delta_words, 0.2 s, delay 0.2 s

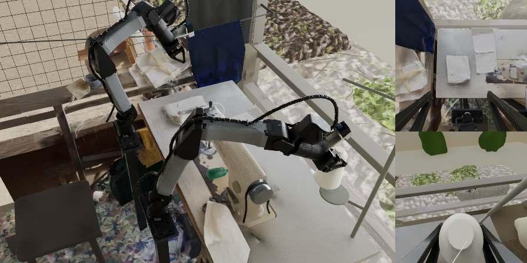R 429 807 794, 85 48 22, 24 2 -97, 61. L -79 772 1351, 46 87 20, 39 1 -92, 93. Camera 1100, 0 66 75, 100 0 0

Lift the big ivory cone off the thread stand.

R left 45 up 39 away 51 ccw 12 tipright 4 close 10
